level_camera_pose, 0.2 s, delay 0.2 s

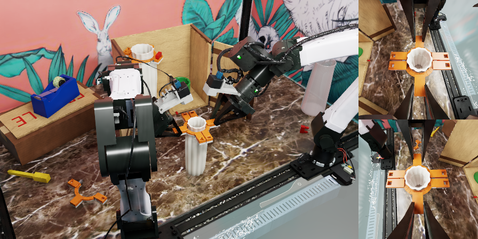R 104 625 793, -67 70 -26, -34 2 94, 20. L -10 627 749, 65 72 24, 36 -2 -93, 20. Camera 797, 0 62 78, 100 0 0
R526656448433570474466502594020 L497657437565572524536498407020

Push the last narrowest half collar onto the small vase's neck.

R523654447430567474466501594008 L501654438568568525535500406007
